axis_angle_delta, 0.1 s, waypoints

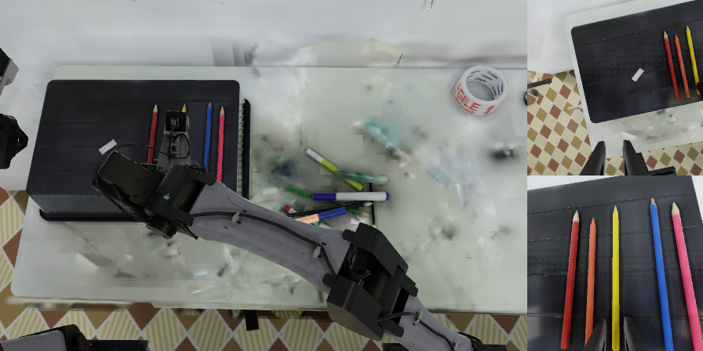R 311 152 133, 63 10 -77, 0 -99 -14, 18. L 296 356 278, 39 -9 -92, -21 -98 0, 18. Camera 9 -4 877, 37 1 -93, 1 -100 -1

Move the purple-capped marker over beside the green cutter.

right position: 1.0 -2.0 4.0; rotation: -0.81 0.58 0.06 1.6; gripper: 2.7
left position: 0.0 0.0 0.0; rotation: -0.25 0.79 0.56 0.7; gripper: 1.8
